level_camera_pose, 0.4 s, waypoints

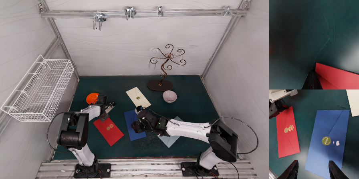R 7 787 358, -51 76 41, 84 34 43, 54. L -245 870 472, -17 92 35, 65 37 -67, 0. Camera 883, -1 77 64, 100 1 0
R502697340449576541584534543054 L439717368483592535565537433000

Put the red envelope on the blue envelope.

R499697339448576539583534544053 L438716366484594530565533431000
